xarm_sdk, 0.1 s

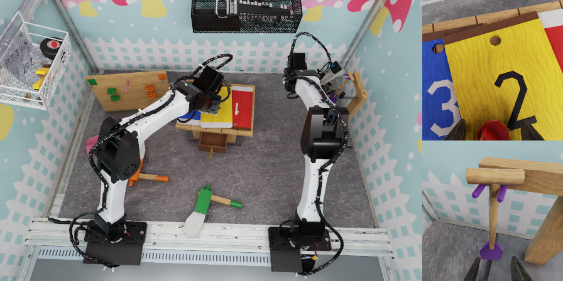R 518 -444 169, 23 -90 -37, -97 -24 0, 29. L 438 10 162, 55 -15 -82, -26 -96 0, 51. Camera -139 -19 922, 48 2 -87, 4 -100 0
right.set_servo_cartesian([518.0, -443.6, 168.7, 179.8, -68.4, -75.6])
right.set_gripper_position(253)
left.set_servo_cartesian([437.7, 10.3, 162.0, -179.8, -34.8, -15.3])
left.set_gripper_position(450)

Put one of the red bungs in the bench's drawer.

right.set_servo_cartesian([517.8, -443.7, 168.9, 179.8, -68.4, -75.7])
left.set_servo_cartesian([438.1, 10.5, 160.7, -179.7, -34.8, -15.4])
left.set_gripper_position(460)
